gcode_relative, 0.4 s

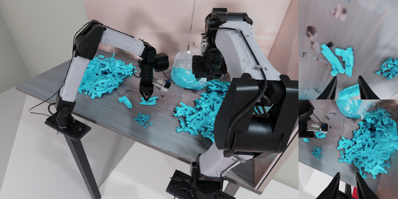R 257 -190 269, 44 21 -87, 42 -91 0, 34. L 321 80 48, 0 2 -100, -89 -45 0, 42. Camera -314 -297 602, 68 39 -62, 50 -87 0

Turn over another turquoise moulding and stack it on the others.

T1 G91 G1 X0.0 Y0.0 Z0.0 A0.0 B0.0 C0.0 S34.2
T2 G91 G1 X0.4 Y-0.4 Z-0.3 A-0.1 B0.1 C0.0 S43.4
